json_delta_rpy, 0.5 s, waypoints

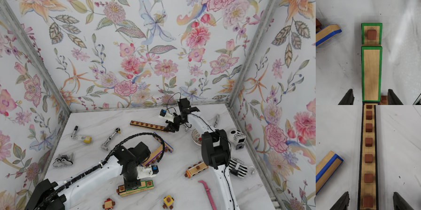R 553 -97 43, 23 65 -72, 95 -31 3, 57. L 213 79 92, 0 -3 -100, -98 -19 0, 46. Camera -60 -28 866, 70 -3 -72, -6 -100 -2

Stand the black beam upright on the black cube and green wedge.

{"right": {"position": {"x": 4.6, "y": 18.9, "z": -25.3}, "rotation": {"roll": 1.4, "pitch": 1.1, "yaw": -0.1}}, "left": {"position": {"x": -2.1, "y": 1.5, "z": -2.3}, "rotation": {"roll": 0.2, "pitch": 0.2, "yaw": -0.4}}}
